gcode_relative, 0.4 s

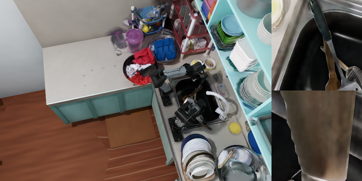R 217 -95 122, 33 -14 -93, -88 -41 -25, 24. L 263 205 295, 49 15 -86, 29 -96 0, 39. Camera -430 -580 1964, 10 42 -90, 97 -23 0

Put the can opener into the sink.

T1 G91 G1 X0.6 Y0.2 Z0.2 A-0.1 B0.1 C-0.2 S46.9
T2 G91 G1 X0.0 Y0.0 Z0.0 A0.0 B0.0 C0.0 S39.1
